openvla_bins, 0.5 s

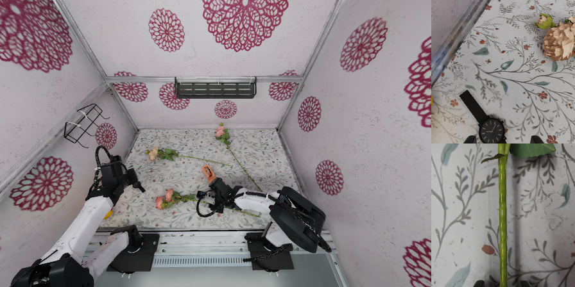R -26 324 743, -49 49 72, 18 -75 64, 29. L -450 160 724, -30 -8 95, 91 -31 26, 43. Camera 797, 0 -64 -77

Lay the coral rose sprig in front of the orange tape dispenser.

133 99 92 128 128 128 81 128 128 128 128 128 128 118
